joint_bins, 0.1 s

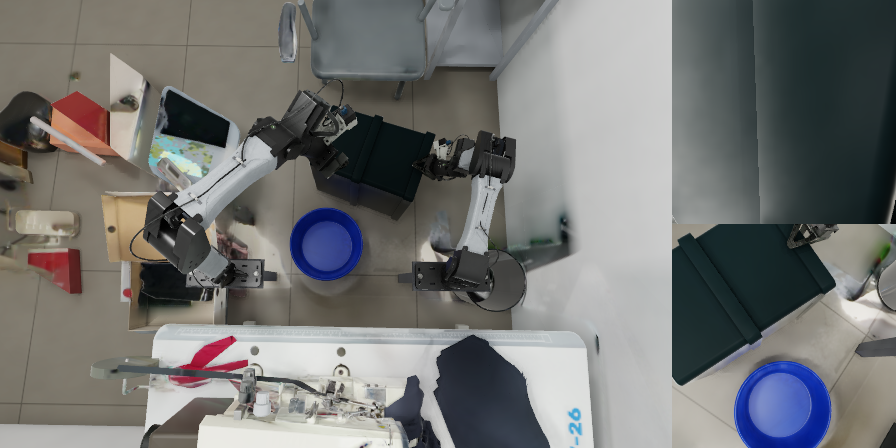R joints 142 97 79 -44 14 10, -301 -17 877, -20 48 -85, 81 58 13, 92. L joints 165 179 96 0 -46 8, -416 297 423, -27 -67 -69, 22 65 -72, 34. Camera 18 -6 1705, -16 0 -99, -2 100 0

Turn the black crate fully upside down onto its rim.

131 133 128 132 130 130 255 128 128 128 128 127 128 65
